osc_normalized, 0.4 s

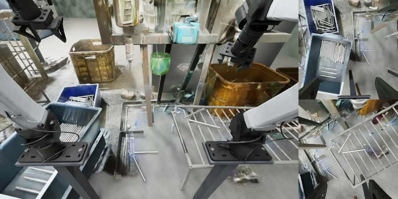R 275 -347 772, 47 -14 -87, -47 -88 -11, 67. L 276 352 874, 44 -2 -90, 0 -100 2, 92. Camera -243 0 1000, 79 -2 -62, -1 -100 1

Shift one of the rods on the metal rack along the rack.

[0.074, 0.006, -0.607, 0.211, 0.034, -0.642, -0.08, 0.000, 0.000, 0.000, 0.000, 0.000, 0.000, -1.00]
